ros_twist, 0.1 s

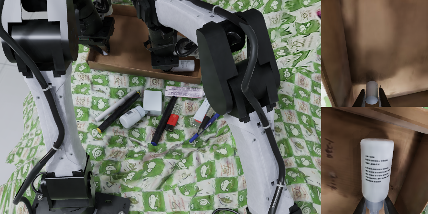R 391 83 42, 17 -6 -98, -96 -25 -15, 22. L 402 256 49, 6 -18 -98, 1 -98 19, 16. Camera -118 -2 713, 49 10 -87, 20 -98 0

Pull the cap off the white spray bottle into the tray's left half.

right_twist: {linear: {x: 0.000, y: 0.000, z: 0.000}, angular: {x: 0.00, y: 0.00, z: 0.00}}
right_gripper: {position: 0.035}
left_twist: {linear: {x: 0.000, y: -0.005, z: -0.002}, angular: {x: 0.02, y: -0.03, z: -0.03}}
left_gripper: {position: 0.029}
